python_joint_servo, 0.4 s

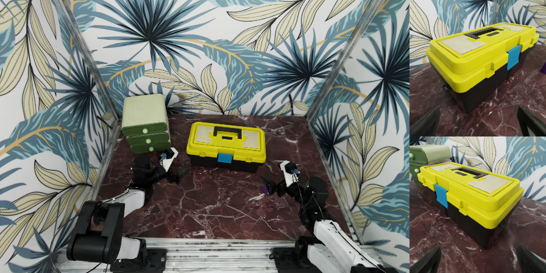R joints -3 50 9 26 -35 -10, 288 -223 161, 81 53 -23, 55 -83 3, 89. L joints -5 81 26 37 42 15, 345 156 155, 62 -75 -25, -77 -64 -1, 89. Camera -102 68 904, 61 -2 -79, -1 -100 1
right.servo_j([-0.045, 0.872, 0.166, 0.451, -0.611, -0.182])
right.gripper.move(0.089)
left.servo_j([-0.092, 1.419, 0.448, 0.651, 0.742, 0.255])
left.gripper.move(0.089)

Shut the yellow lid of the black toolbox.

right.servo_j([-0.213, 0.514, 0.200, -0.051, -0.792, -0.274])
left.servo_j([-0.034, 1.142, 0.363, 0.424, 0.803, 0.280])
